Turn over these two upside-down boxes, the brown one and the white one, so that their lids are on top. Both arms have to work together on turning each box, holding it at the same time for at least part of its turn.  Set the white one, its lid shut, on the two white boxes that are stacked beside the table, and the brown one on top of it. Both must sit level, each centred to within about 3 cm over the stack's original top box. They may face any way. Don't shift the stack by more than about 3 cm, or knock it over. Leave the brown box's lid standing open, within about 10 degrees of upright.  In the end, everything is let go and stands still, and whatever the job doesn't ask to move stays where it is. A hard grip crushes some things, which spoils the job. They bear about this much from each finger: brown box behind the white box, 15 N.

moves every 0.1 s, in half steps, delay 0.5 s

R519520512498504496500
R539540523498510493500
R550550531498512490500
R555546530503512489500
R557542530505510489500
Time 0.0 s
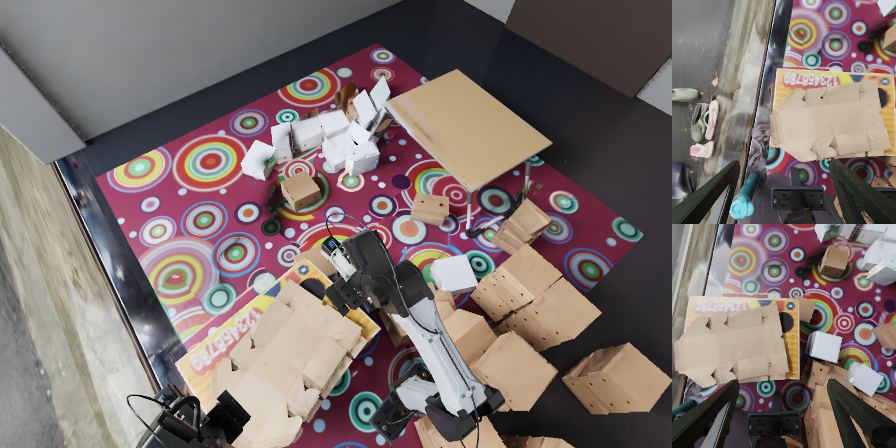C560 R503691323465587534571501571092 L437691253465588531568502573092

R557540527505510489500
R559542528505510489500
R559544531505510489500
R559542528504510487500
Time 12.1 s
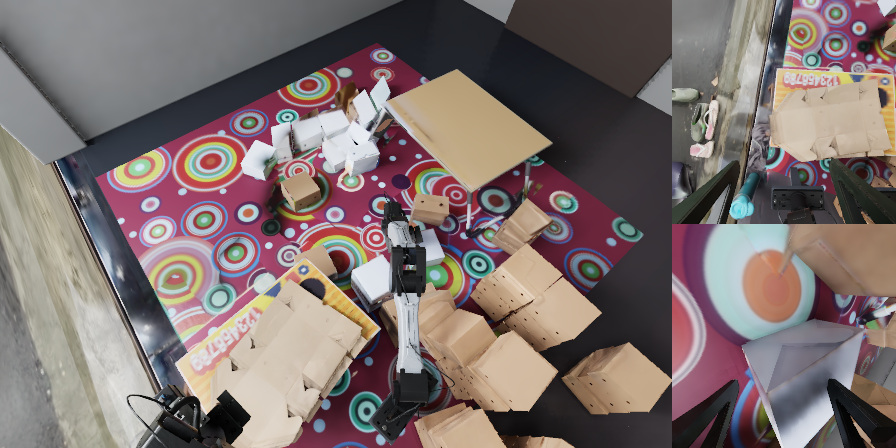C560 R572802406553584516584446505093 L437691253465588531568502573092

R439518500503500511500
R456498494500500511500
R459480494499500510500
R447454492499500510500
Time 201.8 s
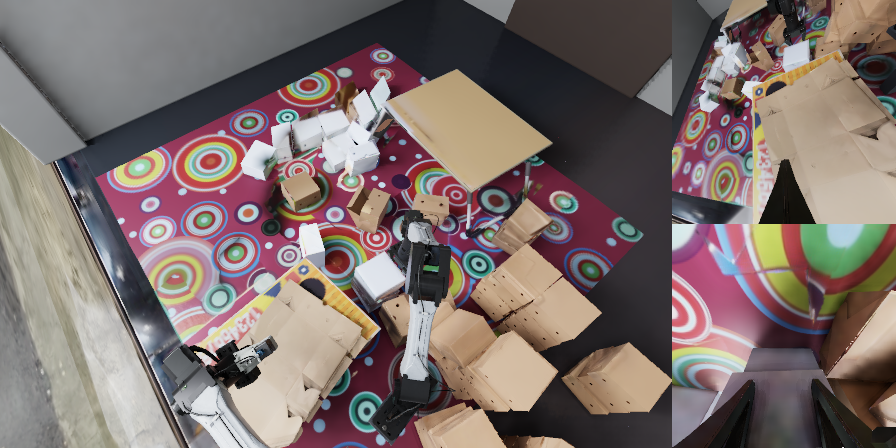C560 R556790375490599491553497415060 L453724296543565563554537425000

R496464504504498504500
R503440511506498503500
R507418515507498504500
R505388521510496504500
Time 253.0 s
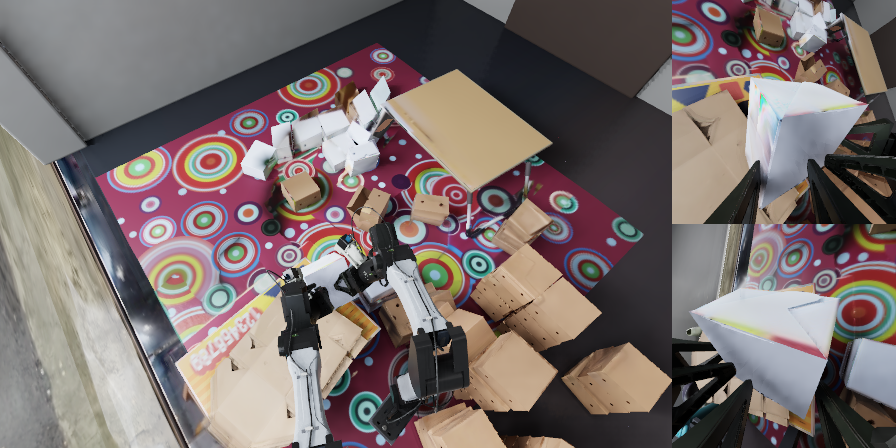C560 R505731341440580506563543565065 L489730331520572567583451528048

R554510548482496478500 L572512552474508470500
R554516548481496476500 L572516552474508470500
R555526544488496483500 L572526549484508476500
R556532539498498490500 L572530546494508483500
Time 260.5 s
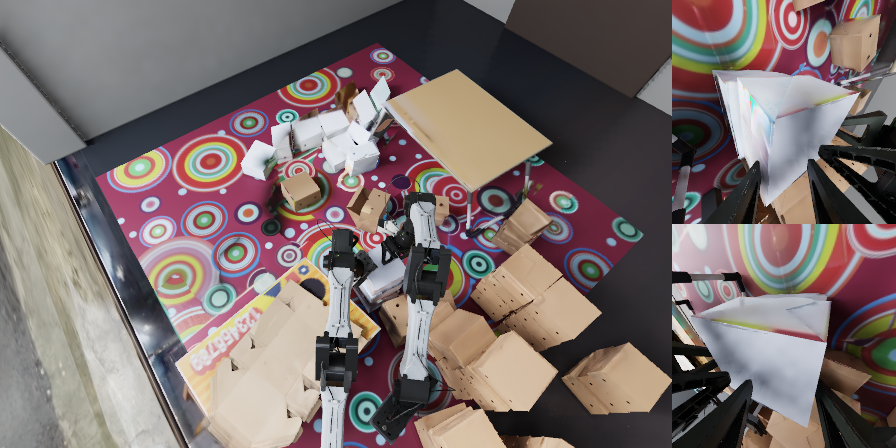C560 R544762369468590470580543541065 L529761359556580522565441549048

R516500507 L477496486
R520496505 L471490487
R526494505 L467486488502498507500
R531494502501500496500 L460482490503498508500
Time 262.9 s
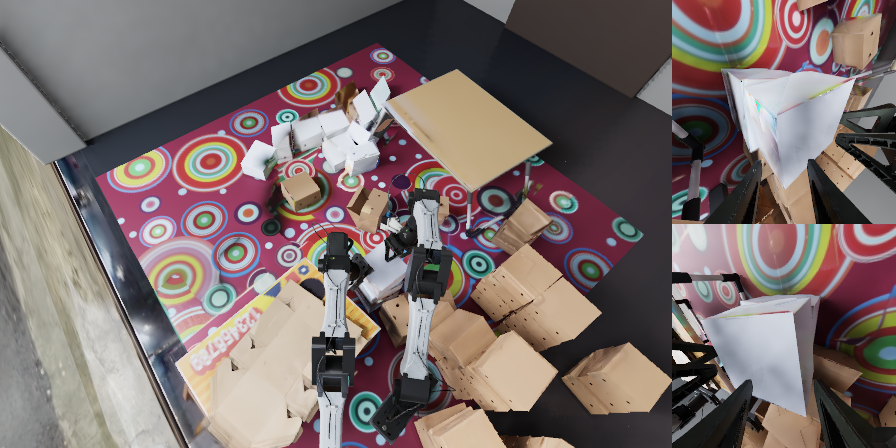C560 R547760371468590471580542542065 L525760356556580522565441548048

L503504497
L503504497
L501504499
hold
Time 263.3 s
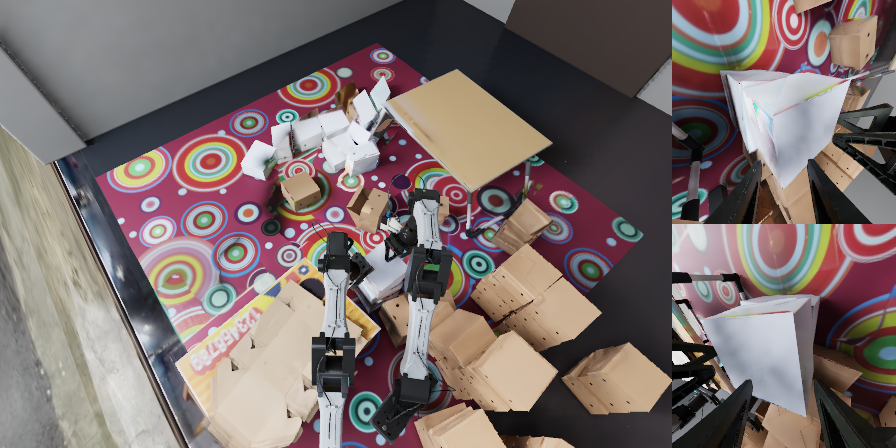C560 R547760371468590471580542542065 L525759357556579523565440547048

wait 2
R502482504510500504500 L500488494501500501500
R506464508520498508500 L500472489507500504500
R507438510529498511500 L497446489512500508500
R509410520540498510500 L493420493516500509500
R511388527547498511500 L487406496523500514500
R512382528547496514500 L484408491525500518500
R511414549544508506500 L467428477528512523500
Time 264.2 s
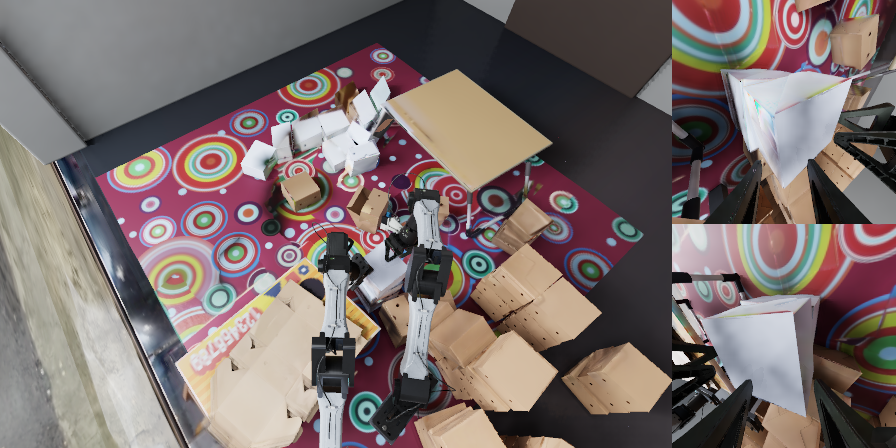C560 R547761370467590470580543542065 L525759356556580523565441547048

R509442572541520497500 L452446466528522526500
R507456589541532492528 L442460459529530530500
R505452593539538490528 L431466459531532532500
R500452593538542489514 L421468458532534533460
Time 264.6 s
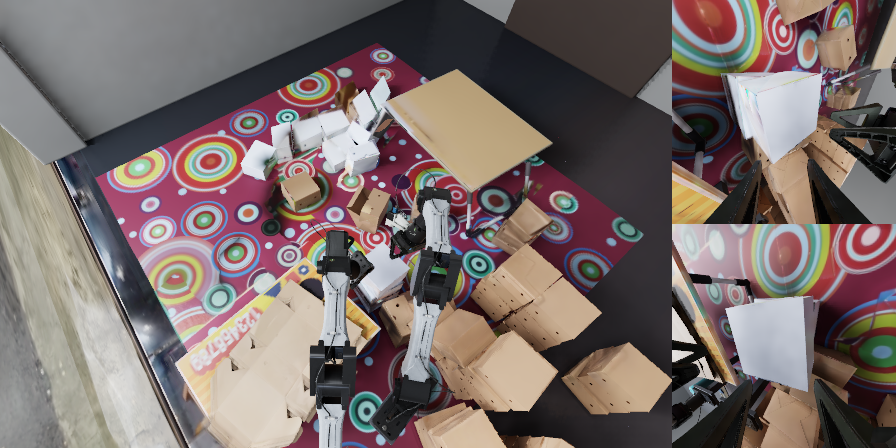C560 R549750370462590480577543547065 L524747354553579530566439543048

R494450594536544488500 L422468457533536532460
R483458588535544486500 L424472455533538532474
R475470581532546486500 L427480453533540532493
R471484572528546488500 L426488450533540532500
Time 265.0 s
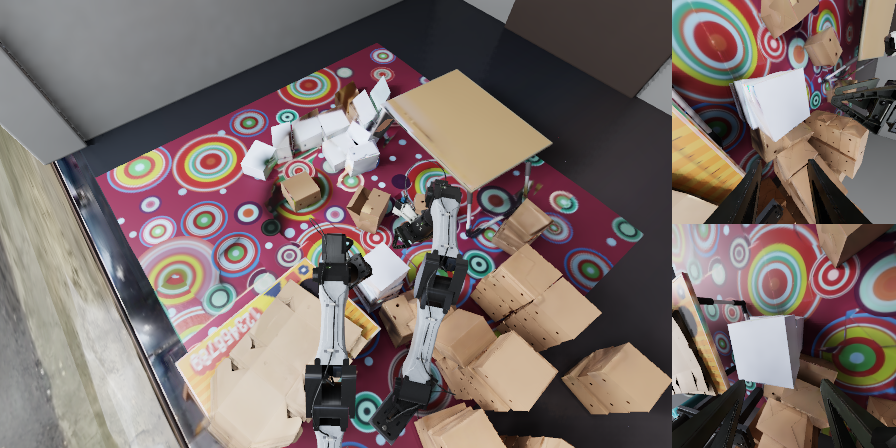C560 R553746378462592498582535546085 L519736348549580536576441528048

R471492566525548488500 L428492448533540532500
R469496562527548487500 L429496447532542530500
R468496560529550486500 L432496447532542530500
R466492559531550488500 L433498448532544530500
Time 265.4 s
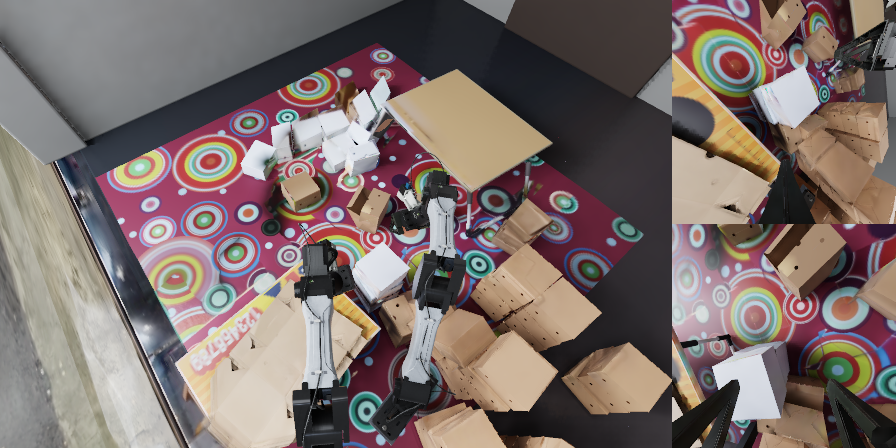C560 R553745393469593521591522534092 L507730339544580541586449507000

R469490559531550488500 L436498448533544529500
R472490559532552486500 L436496448532544527500
R473498560532552486500 L438496447532544527500
R475518556531552488500 L439496448532546527500
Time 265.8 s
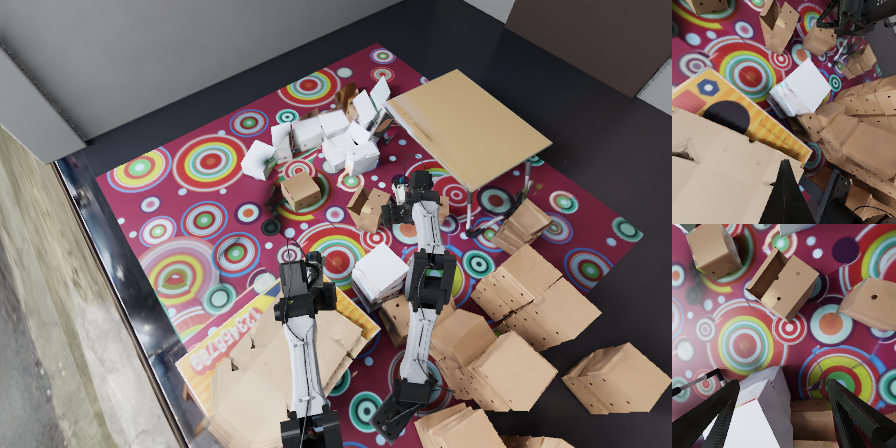C560 R548751405481591537598513518092 L495728330540579546592462486000

R476540552528552488500 L442498445532546527500
R480566542522552488500 L443500444530546526500
R478570537522554488500 L445500442530546526500
R480560533528552488500 L443498444533546526500
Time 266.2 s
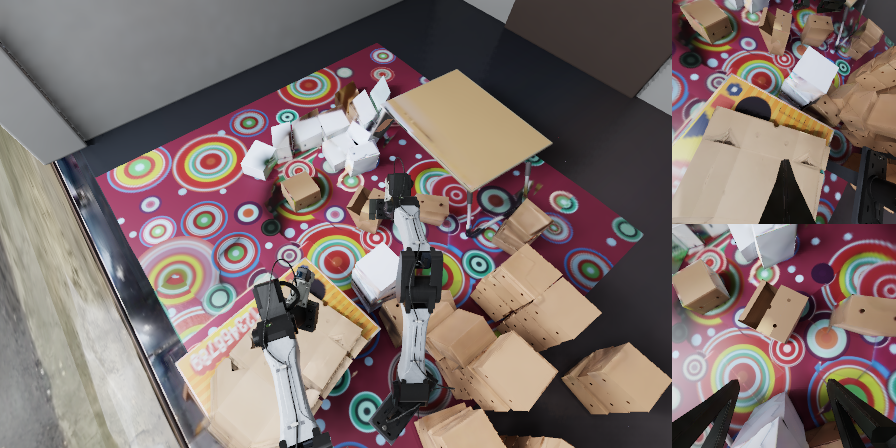C560 R542753414496585553600506499092 L483727321537578551592479466000

R480542536536552488500 L445498445533548526500
R484528532534540491500 L449498449532546525500
R488522524525530494500 L458496460530542523500
R491514521520520497500 L465496470529538519500
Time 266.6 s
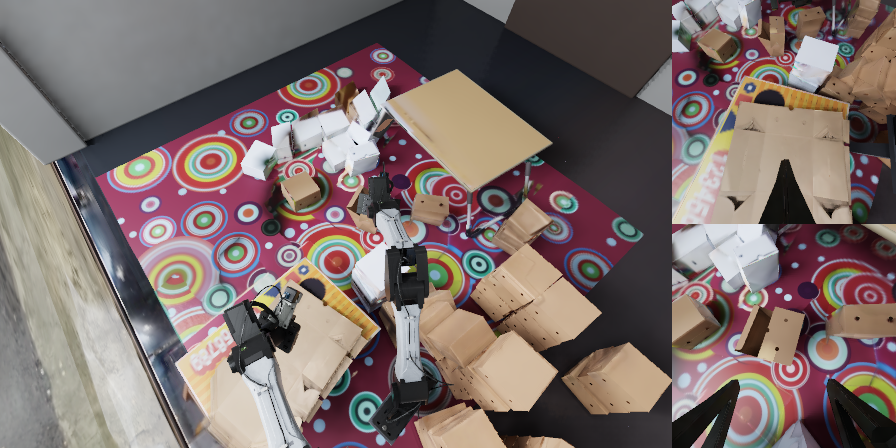C560 R537759422513578561598501479092 L471726312536575556586497449000

R492496523520514499500 L480498486522528512500
R489480523520510499500 L480498492519524509500
R488474522518508501500 L481500493516520507500
R486474520518508501500 L474500492513516507500
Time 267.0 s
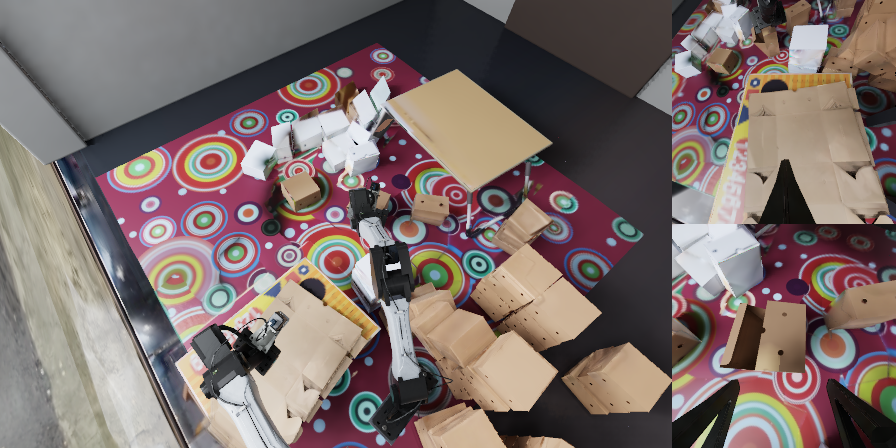C560 R532773425529572563592496462092 L460726302537572559575515435000

R486476520517506502500 L476500496513514507500
R486478517516506501500 L479498499513514504500
R488484513513504501500 L479500499511512503500
R493490507508504500500 L477500501510512501500
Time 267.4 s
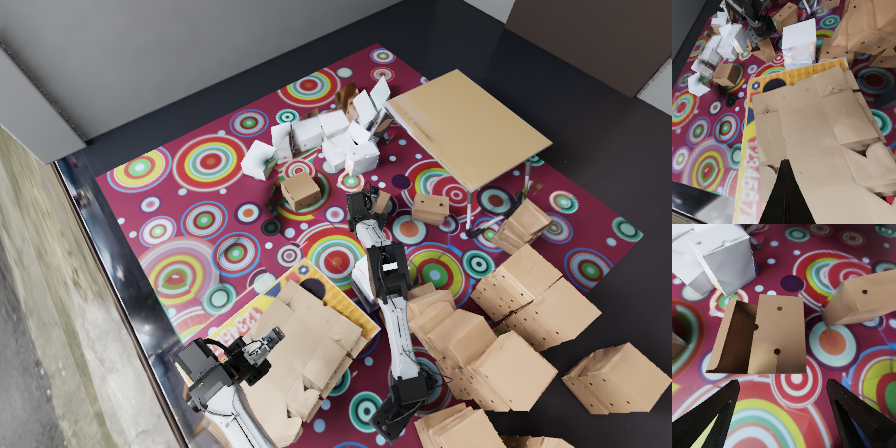C560 R533776425533571563590495458092 L457725297538569561564527428000

R500498503 L477500501510510501500
L480498503508508500500
L486500506507506498500
L489500509506504497500
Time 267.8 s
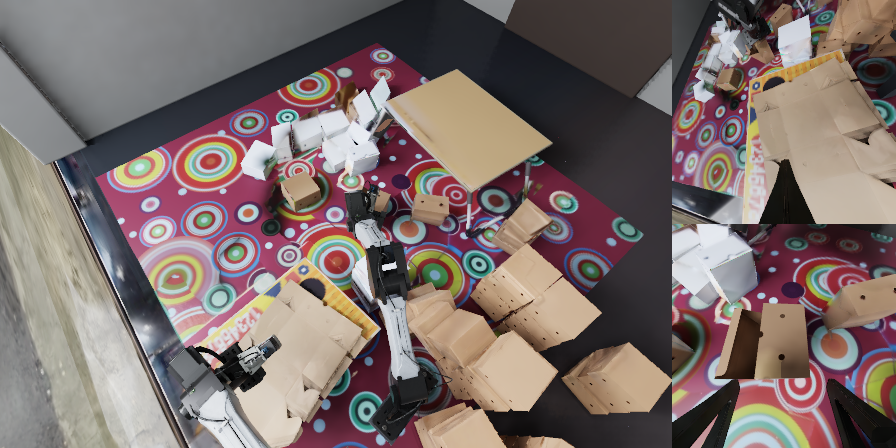C560 R532774427534567566590498456092 L454725294539568562559533426000

L492500509504504496500
L492502509
L492502509
L493502507
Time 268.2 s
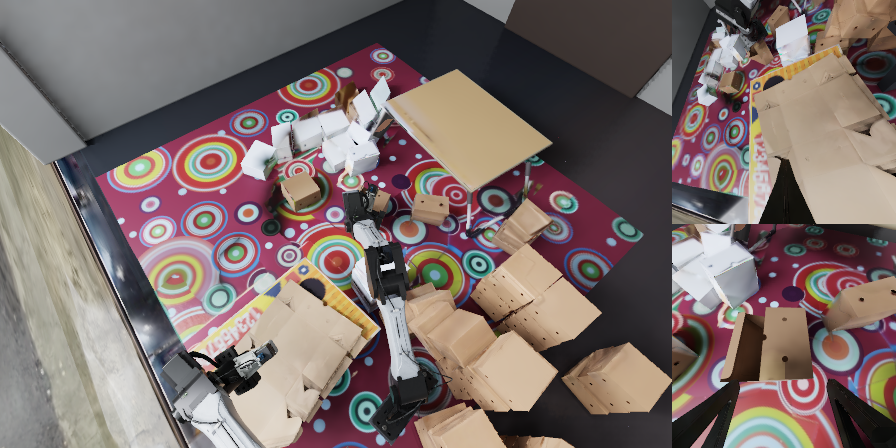C560 R531774427535566567589499454092 L452725293540568562555537425000

L496500504
L497498503
hold
hold
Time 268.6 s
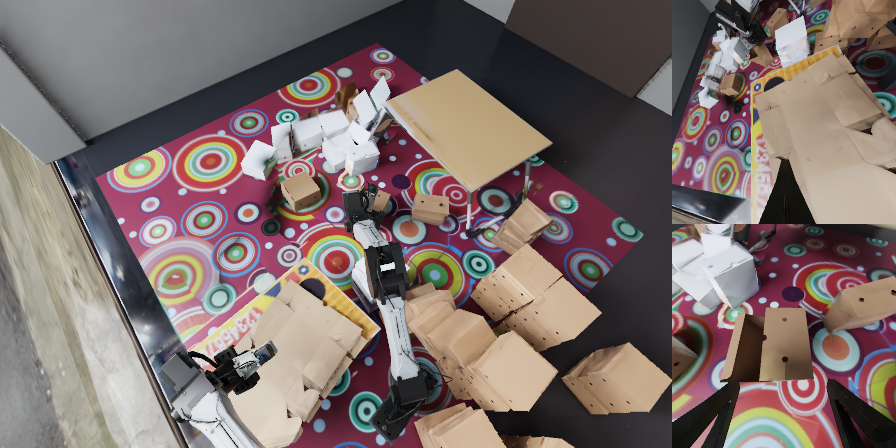C560 R531774428535566567589499454092 L452725294541567562554537425000

hold
hold
R504508501503492506500
R509516503505484510500
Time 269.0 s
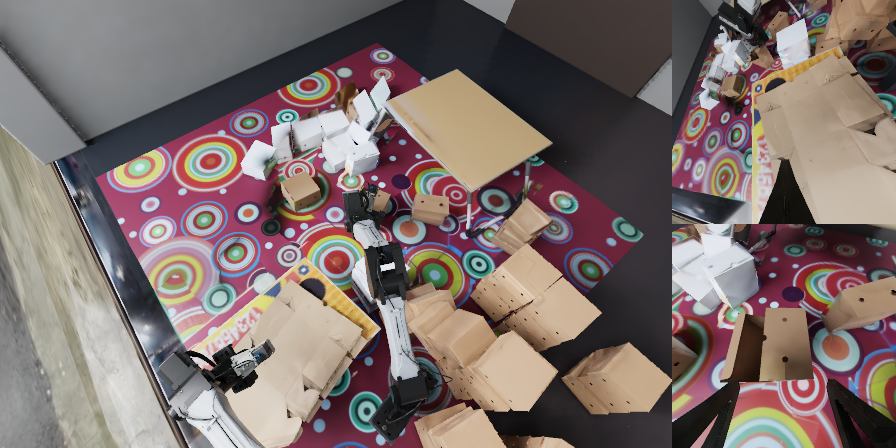C560 R531774428535566567589499454092 L451725294542566563554538425000

R511536491500478514500
R518542484495474514500
R517530488499472516500
R510518493502470516500
R503516497497476511500
R500512503496482507500
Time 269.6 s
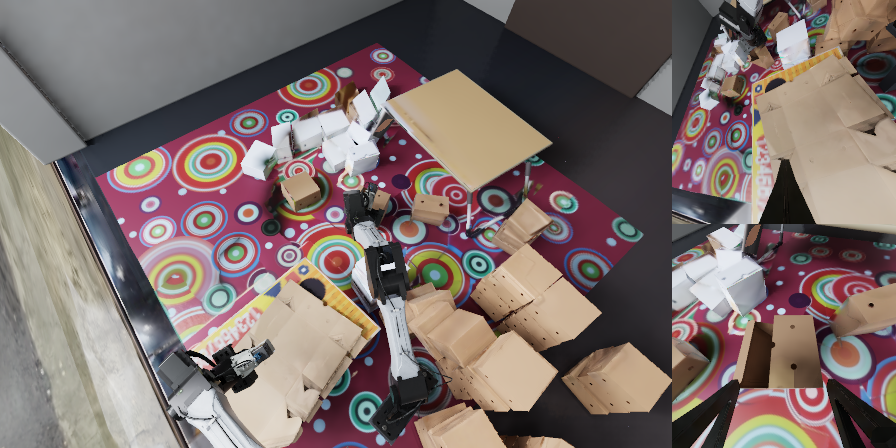C560 R530774430530562572590506458092 L451725294542565563554537425000

R499512510497488503500
R502516516499490501500
R505522515497492500500
R507526513494494500500
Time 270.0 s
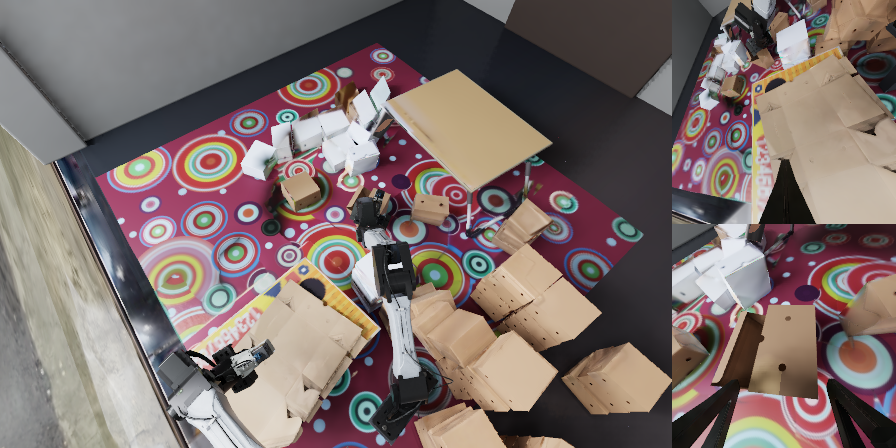C560 R535781430518563576593514467092 L451725294542565563554537425000

R502522510494496500500
R493516510
R487512507
R487510507
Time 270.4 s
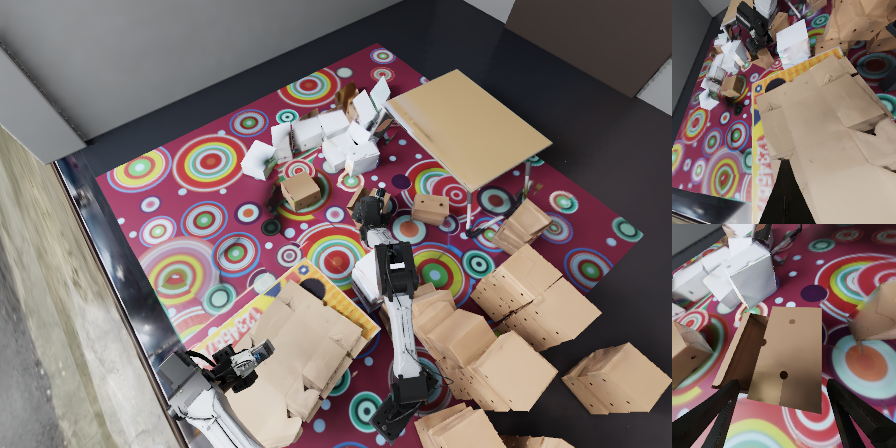C560 R535781432513562577594516471092 L451725294542565563554537425000

R490512505
R490514502496500499500
R497520503493506493500
R502524504491512489500
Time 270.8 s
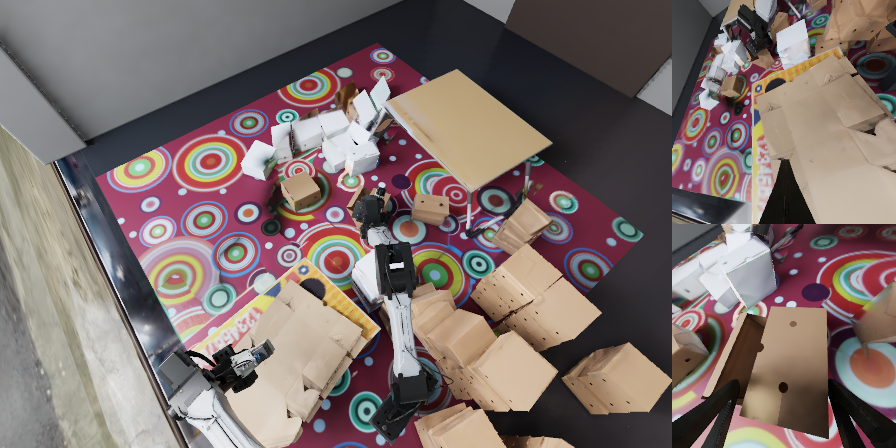C560 R535784435513563577594516471092 L451725294542565563554537425000

R500518503493510490500
R499516501493512490500
R501514501494514489500
R504512504494516489500
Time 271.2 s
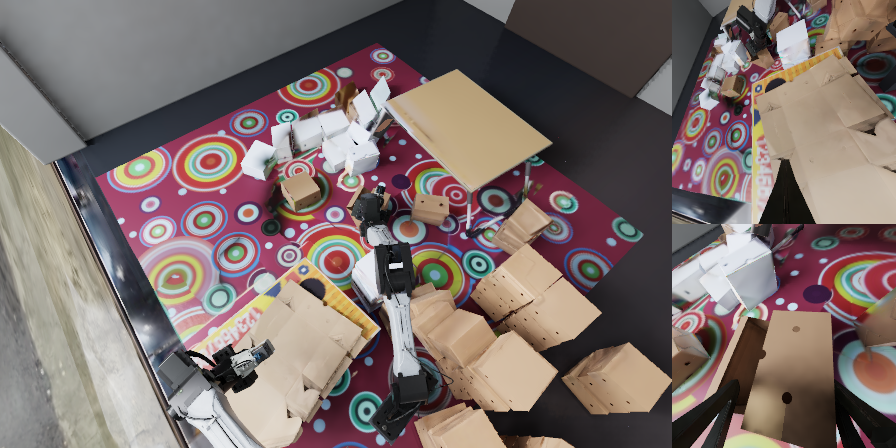C560 R535784437513563576594515471092 L451725294542565563554537425000

R503512497494512492500
R504512498495512490500
R506512500495514490500
R503512500495512490500
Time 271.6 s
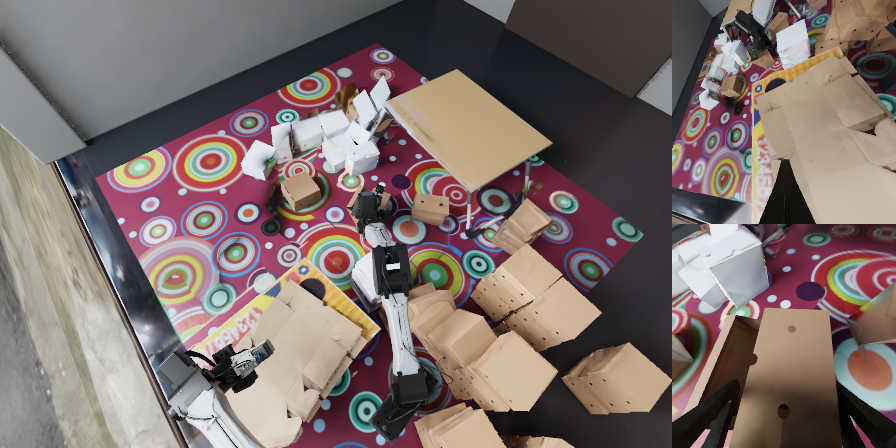C560 R536787439521565573593509465092 L451725294542565563554537425000

R497512497496508493500
R494510495497506497500
R494506495
R493504493
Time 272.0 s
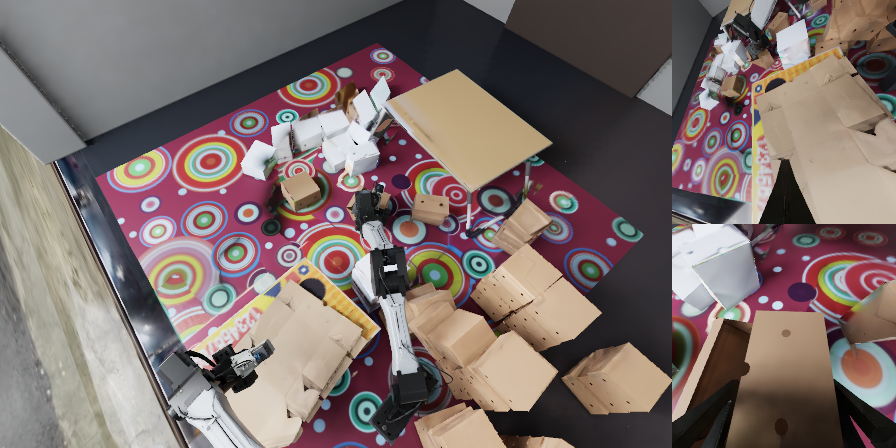C560 R538788440529565570591503459092 L451725294542565563554537425000

R491506495
R490506493
R491504495
R494504495
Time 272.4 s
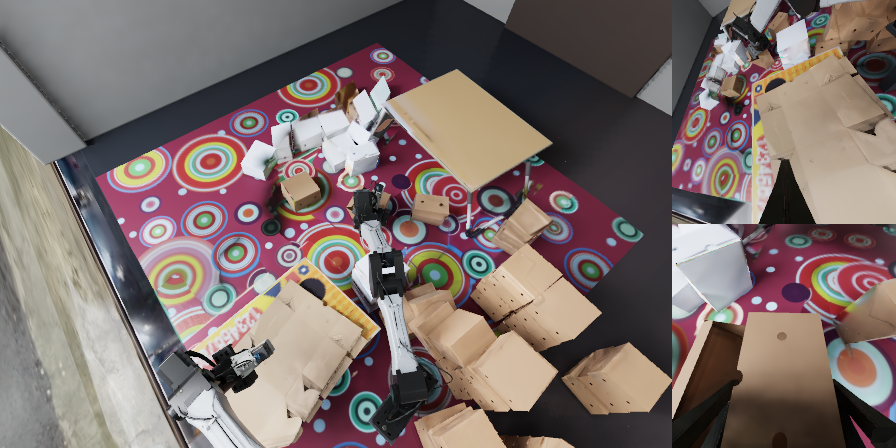C560 R539789440534565568590500455092 L451725294542565563554537425000

R498506496
R501506496
R503504497
R503504497
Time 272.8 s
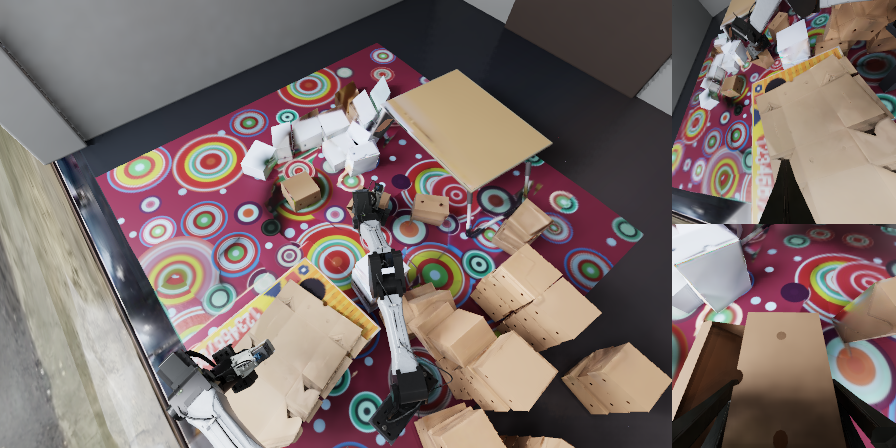C560 R539789440534565568589500455092 L451725294542565563554537425000

R501504499
hold
hold
hold
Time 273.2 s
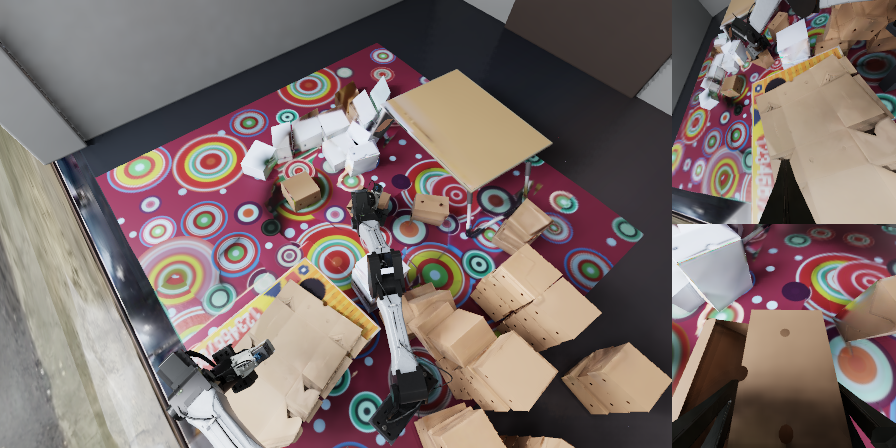C560 R538789440534565567589500455092 L451725294542566563554537425000

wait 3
R501502499499500499495
R501502499499500499495
R500502500500498500495
R501498501501498499495
R500498500500498500495
R500498500500498500495
R501496501500500500495
R500496500
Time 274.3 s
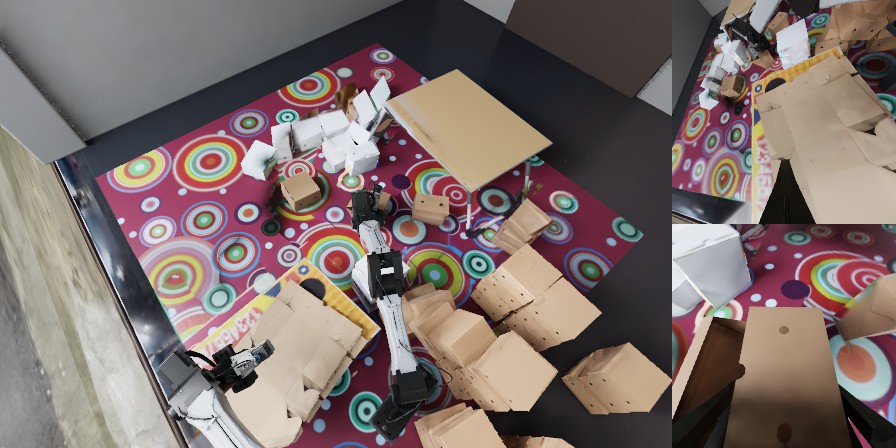C560 R538790439534566567589499455087 L451725294542566563554537425000

R500494503
R500494503
R500494503
R500494503
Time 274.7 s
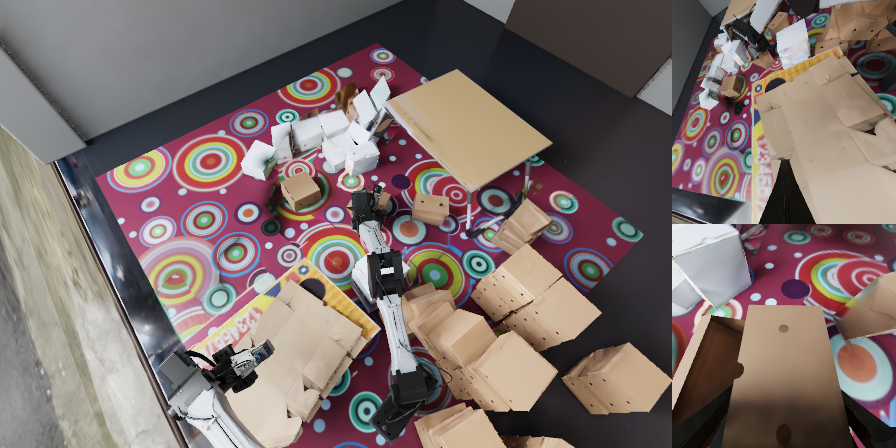C560 R538790439534566567589499455080 L451725294542566563554537425000

R500494503
R500494503503500500495
R500494503503500500495
R500494503
R499496501
R500496503
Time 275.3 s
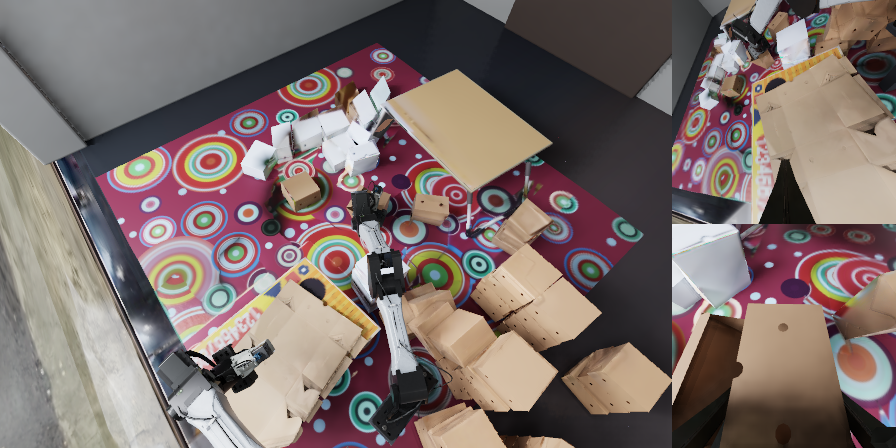C560 R538790439534566566589499455078 L451725294542566563554537425000

R501496501
R500498500500500500495
R500498500500500500495
hold
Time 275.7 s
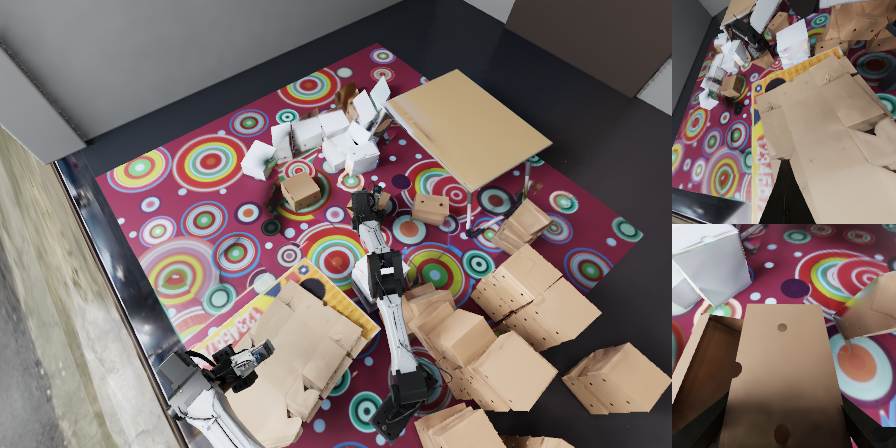C560 R538790439534566567589499455074 L451725294542566563554537425000

hold
hold
hold
R500498500500500500495
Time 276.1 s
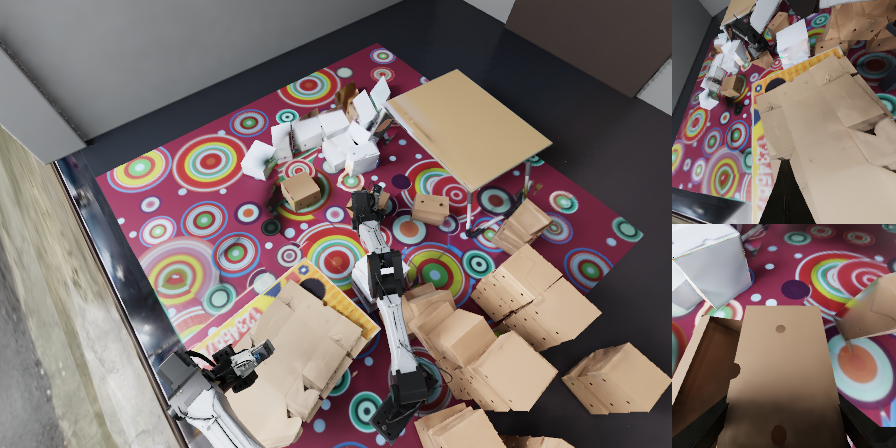C560 R538790440534566567589500455071 L451725294542566563554537425000

R500498500500500500495
R500498500500500500495
hold
R500498500500500500495
R500498500500500500509
hold
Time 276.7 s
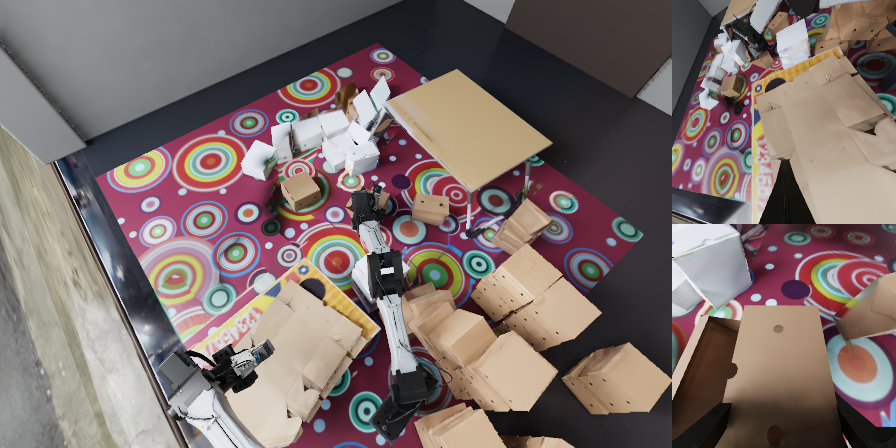C560 R538790440534566567589500455067 L451725294542566563554537425000

hold
hold
hold
hold
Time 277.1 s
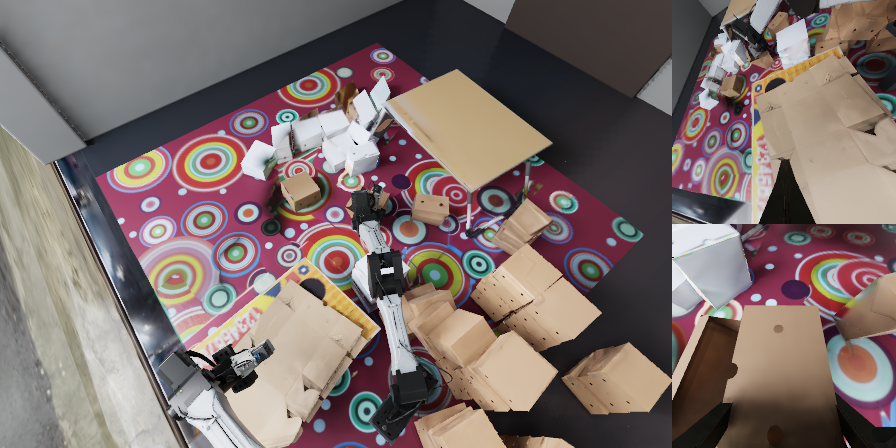C560 R538790440534566567589500455067 L451725294542566563554537425000

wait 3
R500490500
R500484500
R500476500
R500468500
R500460503
R499450504
R499452507
R499454510
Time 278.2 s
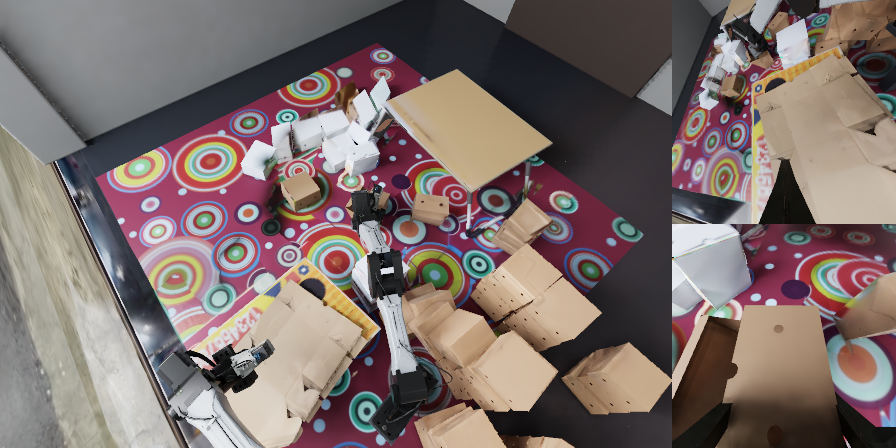C560 R538790439534566567589499455067 L451725294542566563554537425000

R499460510
R499464510
R499466510
R499466510
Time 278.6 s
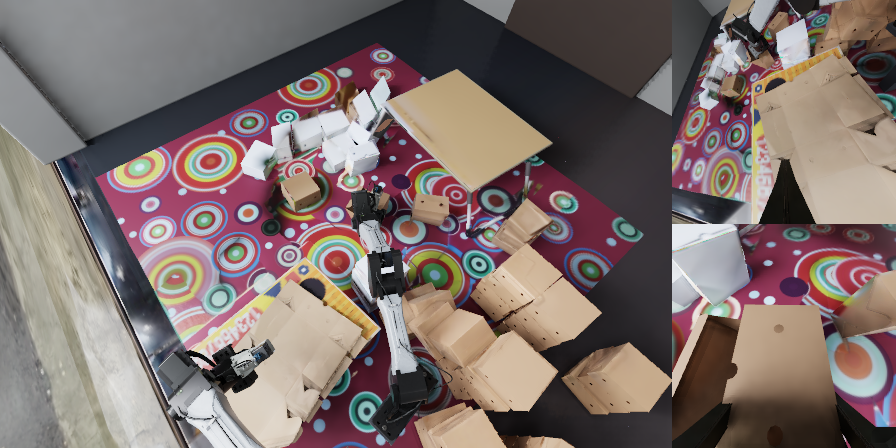C560 R538789438535567565589498455067 L451725294542566563554537425000

R497464511506500500500
R499466510
R499476510
R499486507
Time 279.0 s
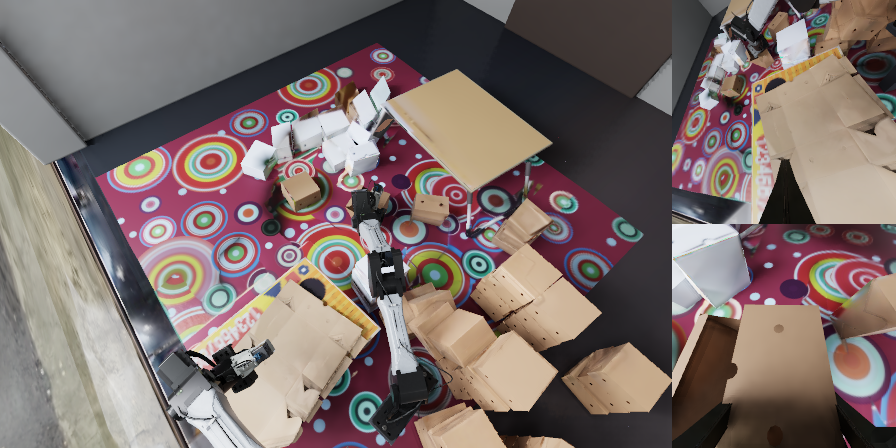C560 R538789438535567565589498455067 L451725294542566563554537425000

R499492504
hold
hold
R494478495
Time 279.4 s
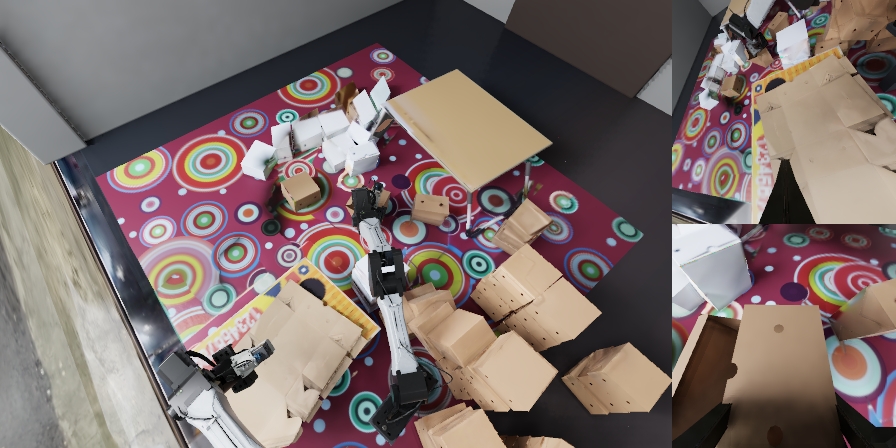C560 R538785439535567566589498455067 L451725294542566563554537425000

R490456485
R484440476
R478432474
R472442471
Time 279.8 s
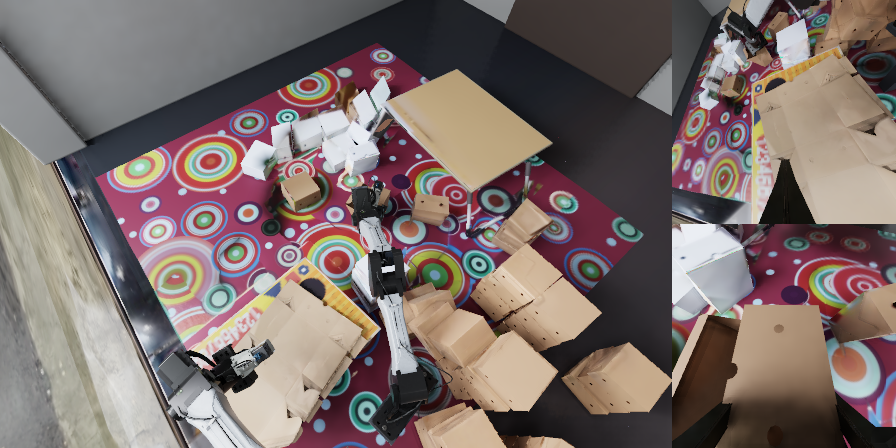C560 R538784439535566567589499455067 L451725294542566563554537425000

R474458464
R475472457493500502500
R476476455493502502500
R475474454493494502500
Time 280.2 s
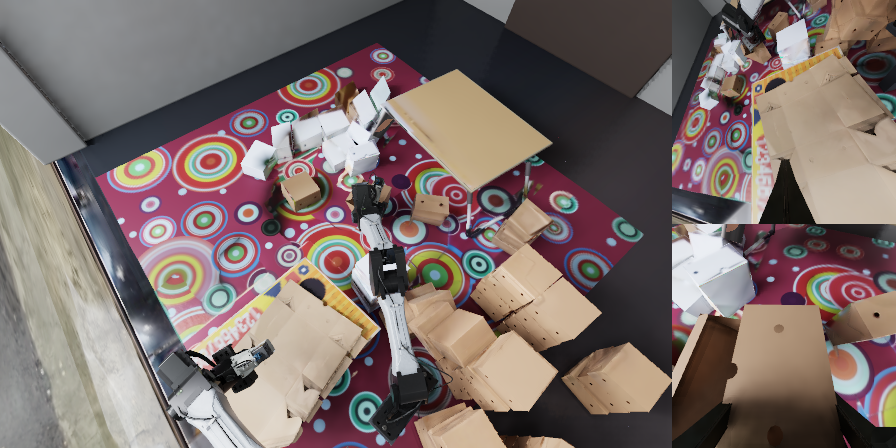C560 R538775438535565567589499455067 L451725294542566563554537425000

R470470456496484502500
R466470454496470502500
R459470456494458500500
R453476453492450500500
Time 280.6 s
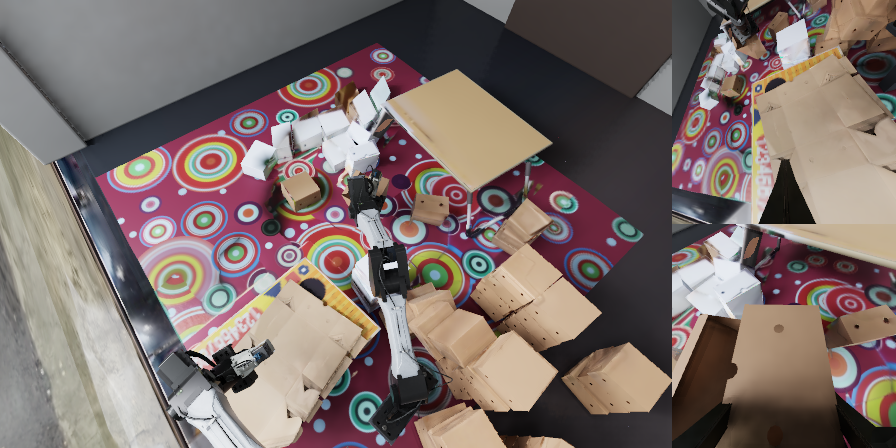C560 R534762435534564569590500456067 L451725294542566563554537425000

R451480453490446499500
R451486450490444499500
R451486450490442499500
R453486450492442500500
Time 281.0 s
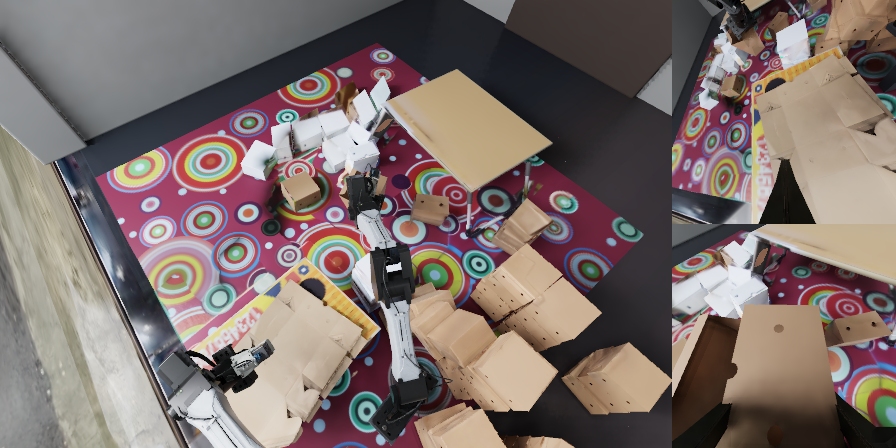C560 R531752429529563572593501463067 L451725294542566563554537425000

R455484452492442500500
R453484450492444500500
R456486447492444500500
R457494443490444502500
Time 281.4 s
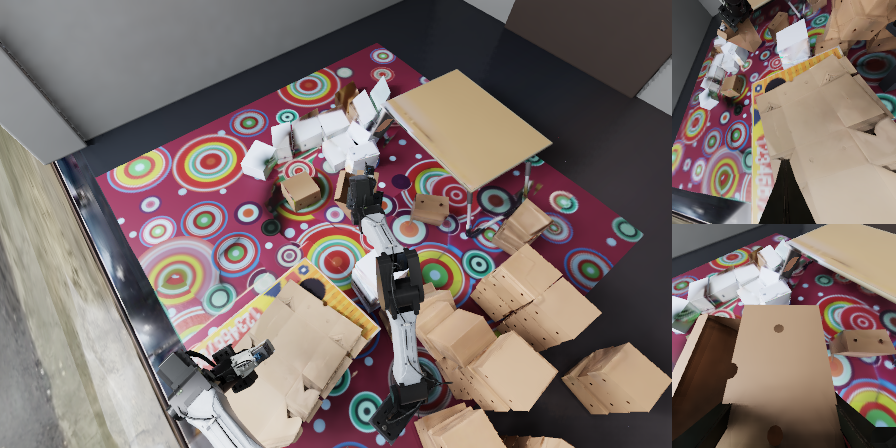C560 R524742423511563577599500486067 L451725294542566563554537425000

R456500439490444502500
R454506435490442502500
R451508432490442502500
R451512429490442502500
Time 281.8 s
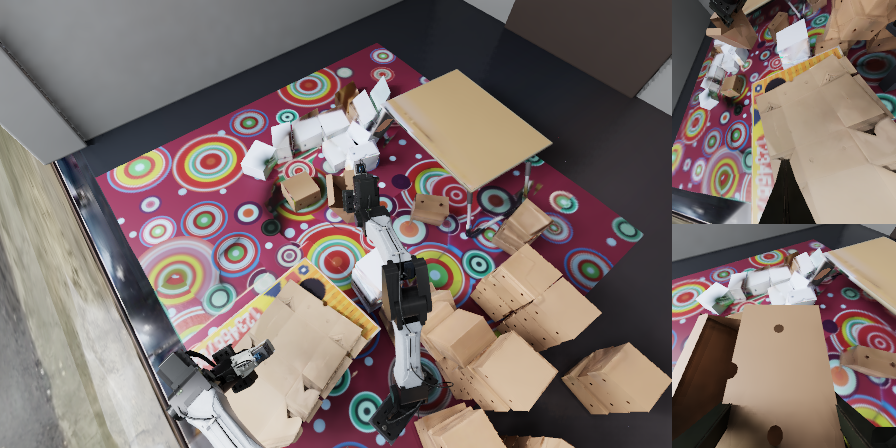C560 R517733417491563577599499512067 L451725294542566563554537425000

R451516426492442503500
R451524424492442503500
R450528422492442503500
R450532419492442503500
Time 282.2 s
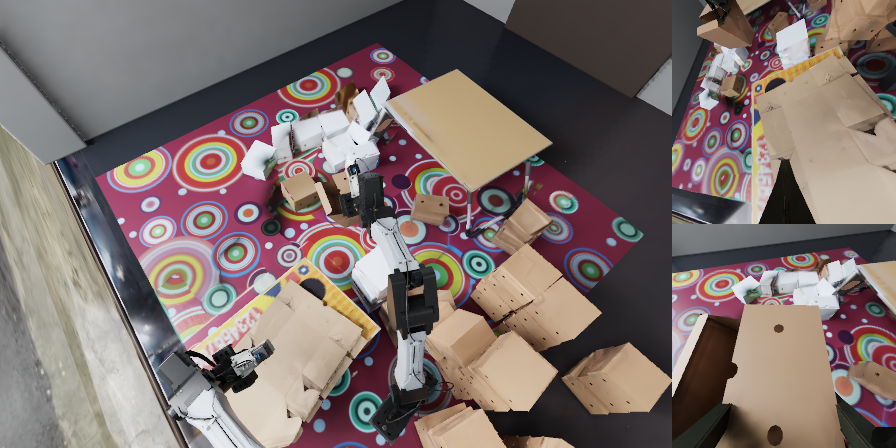C560 R511726410473564572593498537067 L451725294542566563554537425000

R450534419493442504500
R450532419493442504500
R447532417493442504500
R445530415493442504500
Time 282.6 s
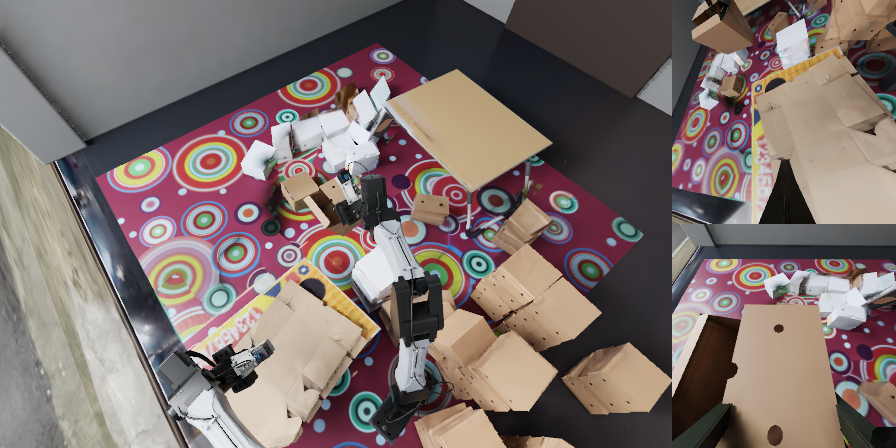C560 R505723400455565562580498560067 L451725294542566563554537425000

R441526414495440506500
R437524413495440506500
R437520415496440507500
R438514420497440509500
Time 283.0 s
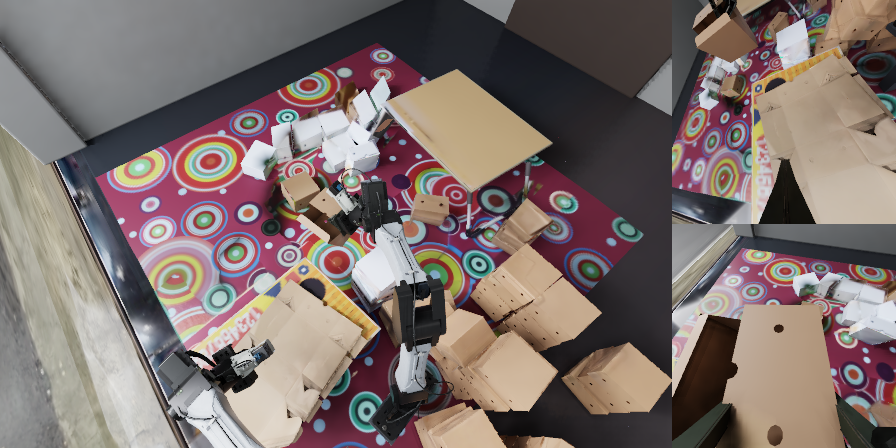C560 R499723390442566548563498578067 L451725294542566563554537425000

R440506427500442511500
R440504432502442513500
R439512431499442510500
R439518431496442510500
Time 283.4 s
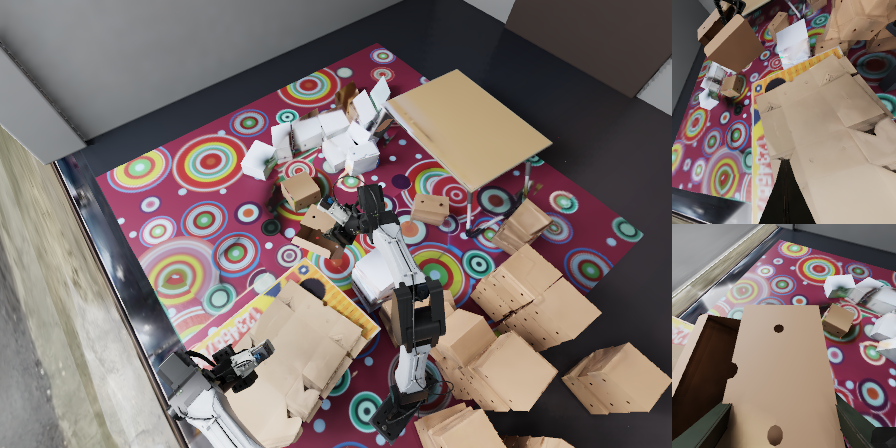C560 R493726379433568530541500591067 L451725294542566563554537425000

R440528435496442510500
R443536435493444510500
R444536436493444510500
R443534435493444510500
